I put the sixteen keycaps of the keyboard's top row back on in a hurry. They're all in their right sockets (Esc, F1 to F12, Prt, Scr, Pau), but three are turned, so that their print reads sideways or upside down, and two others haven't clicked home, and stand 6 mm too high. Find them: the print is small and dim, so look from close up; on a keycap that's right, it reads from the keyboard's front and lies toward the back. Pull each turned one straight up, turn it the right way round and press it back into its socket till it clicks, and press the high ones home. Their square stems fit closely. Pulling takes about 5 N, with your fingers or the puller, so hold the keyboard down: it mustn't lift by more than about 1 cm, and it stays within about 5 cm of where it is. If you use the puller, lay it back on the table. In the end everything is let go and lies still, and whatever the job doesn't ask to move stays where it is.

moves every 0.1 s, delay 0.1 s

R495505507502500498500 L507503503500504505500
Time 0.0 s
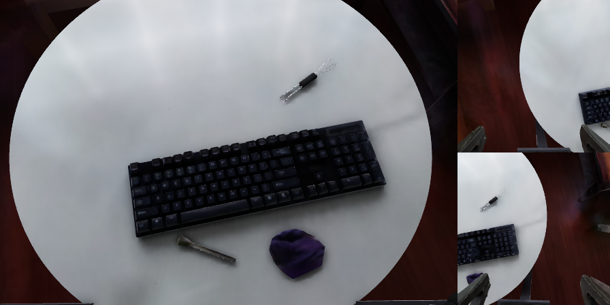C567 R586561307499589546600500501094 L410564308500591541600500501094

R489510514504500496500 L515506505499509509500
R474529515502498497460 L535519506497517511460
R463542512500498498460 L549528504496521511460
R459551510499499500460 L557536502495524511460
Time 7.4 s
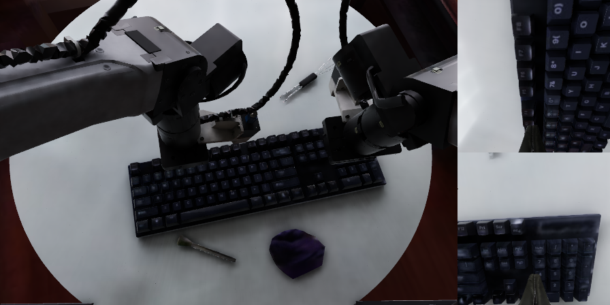C567 R545623309497598520599501512002 L482624305495600504518505402002

R443495512486544513500 L478508501504499498521
R444497514486548514500 L486508500503500499521
R455499513488547512500 L494502502503500498512
R464501512490544511500 L496499503503500498500
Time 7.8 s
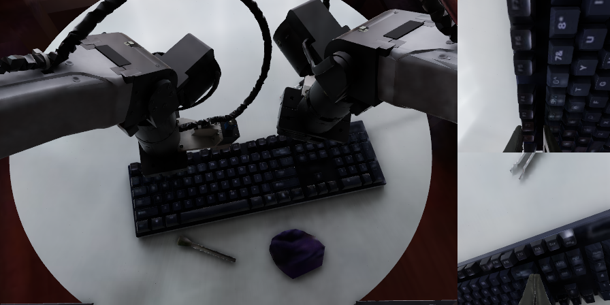C567 R527622315492599512596511474002 L476628304496600504519505402023

R477503506492533508500 L495497503503499498500
R486504503493523505500 L495496502
R492501501496514503500 L494496501
R494498501497508503500 L494496501
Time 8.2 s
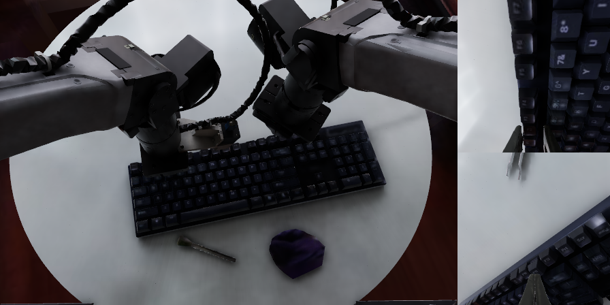C567 R520625317490599508583513445002 L476628304496600505518506402023

R495496501499504503500 L495496502
R496496501 L497497501
R496496502 L499500500
R496496502
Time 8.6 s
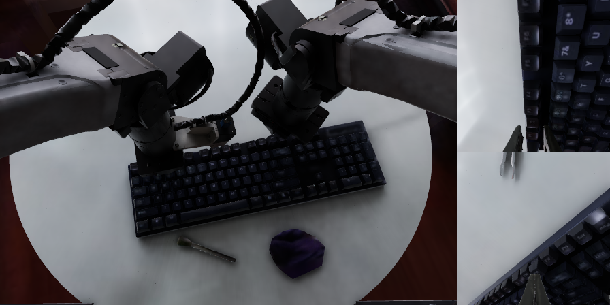C567 R520625317490599507580512441002 L475627305498600507519507402023

R497496502
R498497502
hold
hold
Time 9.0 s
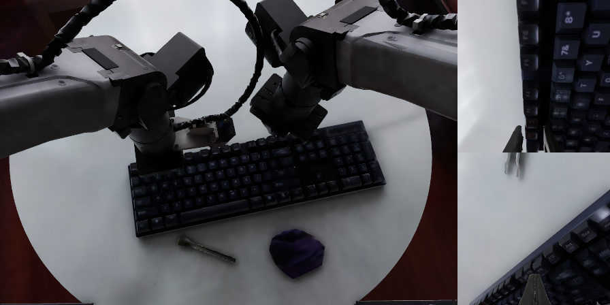C567 R519624317488599507579514441002 L475627304498600507519507402023

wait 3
R501504497499500499500 L498502501499500501500
R500507494498499498500 L497503501
R501511494497500498500 L497505501498500502500
R502514493496500497500 L497506500498500502500
R502515493496500497500 L497508500497500503500
R502515493496500497500 L497510500497500503500
